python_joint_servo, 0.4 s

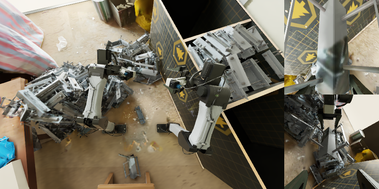R joints -9 80 110 -80 -57 -90, 282 -132 430, 47 77 -43, 76 -12 63, 83. L joints -7 99 107 -66 57 94, 364 44 340, 19 -87 -46, -80 14 -58, 55. Camera 68 6 887, 26 -2 -97, -1 -100 1
right.servo_j([-0.152, 1.394, 1.912, -1.399, -0.987, -1.568])
right.gripper.move(0.083)
left.servo_j([-0.119, 1.724, 1.872, -1.156, 0.996, 1.641])
left.gripper.move(0.055)

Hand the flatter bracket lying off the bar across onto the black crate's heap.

left.servo_j([-0.120, 1.699, 1.921, -1.150, 1.093, 1.626])
left.gripper.move(0.015)
